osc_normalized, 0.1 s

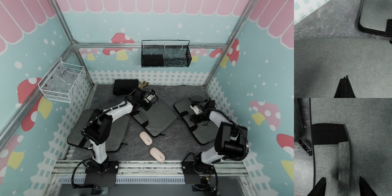R 328 -342 66, 39 17 -90, 38 -93 -2, 47. L 409 -5 144, 47 -59 -66, -78 -62 0, 0. Camera -141 42 896, 63 -2 -78, 0 -100 2

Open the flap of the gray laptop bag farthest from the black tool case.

[0.011, 0.003, -0.025, 0.000, 0.000, 0.000, -0.06, 0.000, 0.000, 0.000, 0.000, 0.000, 0.000, 1.00]
